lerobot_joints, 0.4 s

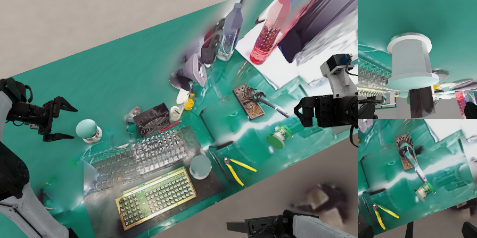R joints -13 76 97 -83 -6 -12, 273 -356 321, 49 0 -87, 0 -100 0, 95. L joints 19 129 108 -80 36 -61, 405 342 102, 3 -61 -79, 99 -9 11, 95. Camera 56 9 817, 41 -4 -91, -11 -99 0
{"right_j1.pos": -13.0, "right_j2.pos": 75.6, "right_j3.pos": 96.8, "right_j4.pos": -82.9, "right_j5.pos": -6.0, "right_j6.pos": -11.7, "right_grip.pos": 100, "left_j1.pos": 18.5, "left_j2.pos": 129.1, "left_j3.pos": 107.7, "left_j4.pos": -80.5, "left_j5.pos": 36.1, "left_j6.pos": -60.7, "left_grip.pos": 100}

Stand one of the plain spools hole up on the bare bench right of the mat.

{"right_j1.pos": -13.0, "right_j2.pos": 75.6, "right_j3.pos": 96.8, "right_j4.pos": -82.9, "right_j5.pos": -6.0, "right_j6.pos": -11.7, "right_grip.pos": 100, "left_j1.pos": 15.7, "left_j2.pos": 133.2, "left_j3.pos": 107.1, "left_j4.pos": -80.7, "left_j5.pos": 36.1, "left_j6.pos": -60.5, "left_grip.pos": 100}
